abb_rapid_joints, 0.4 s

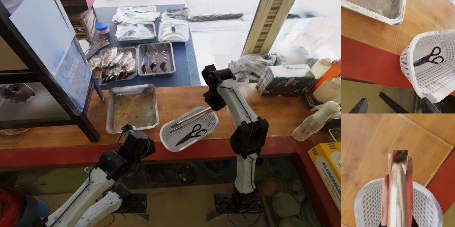R joints 17 119 123 -88 11 75, 404 -170 185, 15 -15 -98, -85 -53 -6, 21. L joints -36 44 46 -52 -10 -57, 202 149 181, 61 -23 -75, 25 -85 47, 60. Camera -130 33 923, 56 1 -83, 0 -100 -1
T_ROB_R: MoveAbsJ [16.7,119.0,123.1,-88.1,10.6,74.6], vmax, fine, tool0;
T_ROB_R: g_MoveTo 21.1;
T_ROB_L: MoveAbsJ [-36.2,44.2,45.5,-51.5,-10.0,-57.4], vmax, fine, tool0;
T_ROB_L: g_MoveTo 59.9;

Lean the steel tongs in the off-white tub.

T_ROB_R: MoveAbsJ [16.8,119.0,123.1,-87.1,11.0,74.7], vmax, fine, tool0;
T_ROB_R: g_MoveTo 0.0;
T_ROB_L: MoveAbsJ [-36.1,44.4,45.7,-51.1,-9.9,-57.3], vmax, fine, tool0;
T_ROB_L: g_MoveTo 60.1;
